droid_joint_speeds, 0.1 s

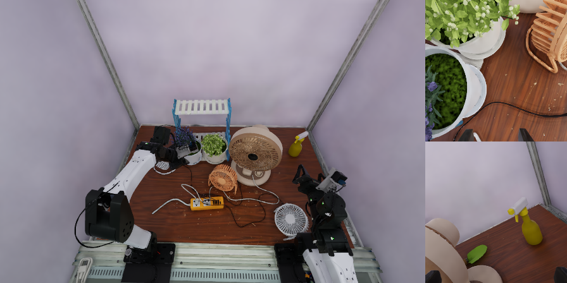R joints 0 12 19 -10 11 25, 236 -333 259, 98 -17 -5, -17 -89 -41, 93. L joints -9 85 70 -43 25 58, 350 173 184, 38 -49 -78, -91 -33 -24, 37. Camera -134 41 883, 65 1 -76, 0 -100 -1

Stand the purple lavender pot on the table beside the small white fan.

[0.00, 0.00, 0.00, 0.00, 0.00, 0.00, 0.00, 0.10, 0.54, 0.30, 0.11, 0.16, 0.31, 0.61]
